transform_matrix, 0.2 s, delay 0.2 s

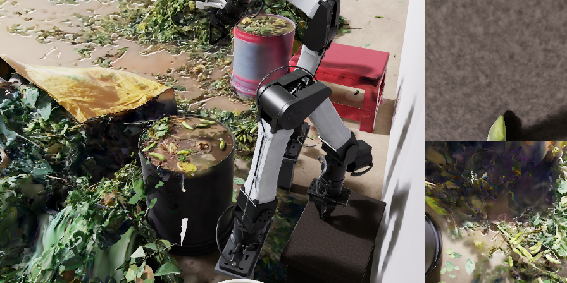R 273 -274 504, 47 0 -88, 0 -100 0, 95. L -161 36 176, 1 2 -100, -99 10 -1, 8. Camera -196 923 1048, 30 -74 -60, -93 -38 0
right matrix: 0.881 0.003 0.474 0.273 0.003 -1.000 0.000 -0.274 0.474 0.002 -0.881 0.504; gripper: 0.095
left matrix: -0.100 -0.995 0.009 -0.161 -0.995 0.100 0.018 0.036 -0.019 -0.007 -1.000 0.176; gripper: 0.008

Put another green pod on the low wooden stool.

right matrix: 0.881 0.003 0.473 0.273 0.003 -1.000 0.000 -0.274 0.473 0.001 -0.881 0.504
left matrix: -0.100 -0.995 0.009 -0.160 -0.995 0.100 0.018 0.036 -0.019 -0.007 -1.000 0.180; gripper: 0.023
